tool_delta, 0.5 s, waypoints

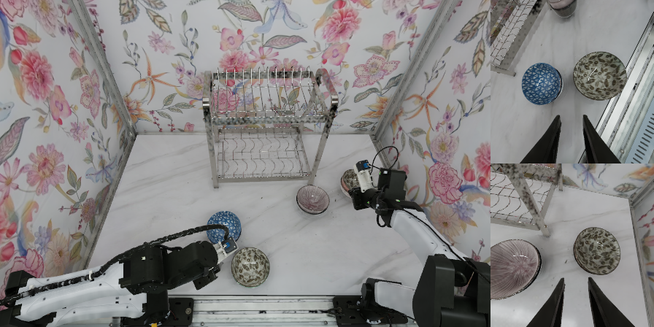R 379 742 508, -8 69 72, 98 -9 19, 33. L -76 727 271, 44 77 47, 48 24 -84, 33. Camera 870, 0 76 65, 100 0 0

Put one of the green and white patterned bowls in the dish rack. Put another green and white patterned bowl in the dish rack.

R499500500500500500499 L499586490478519527499
